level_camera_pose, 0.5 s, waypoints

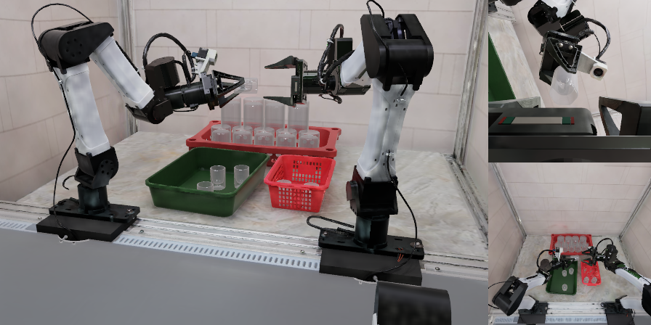R 63 195 1159, -96 6 29, 2 -96 27, 71. L -11 202 1170, 98 -19 8, 4 54 84, 40. Camera 489, 0 33 94, 100 0 0
R516549540404506529502404527071 L497551542598481508504554584040

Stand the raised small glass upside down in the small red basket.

R516549540406506532503404526070 L497549541597477506507551586029
